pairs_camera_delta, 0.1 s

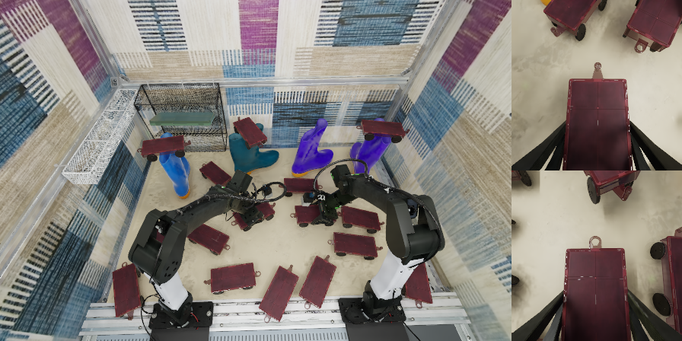R 223 170 901, -57 53 63, -3 -78 63, 75. L 1 160 890, 47 36 81, 49 65 -58, 75. Camera 879, -2 -63 -78

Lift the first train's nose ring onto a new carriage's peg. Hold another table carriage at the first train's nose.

R: grip=-11 | L: position x=+31 y=-3 z=-14 rotation rx=+3.7 ry=+19.4 rz=+16.8 grip=-11
